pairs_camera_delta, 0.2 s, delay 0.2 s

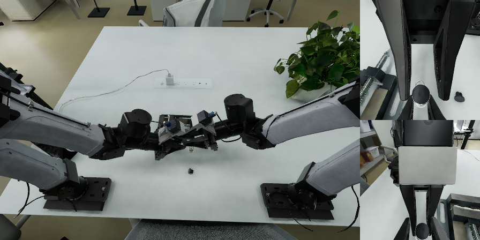R 21 64 507, -95 28 16, -14 -82 56, 29. L 5 86 538, 87 16 46, 14 82 -56, 20. Camera 563, -1 -56 -83

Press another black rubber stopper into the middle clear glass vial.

R: position x=+0 y=+1 z=+1 rotation rx=+0.0 ry=+0.4 rz=-0.3 grip=-29 | L: grip=-13
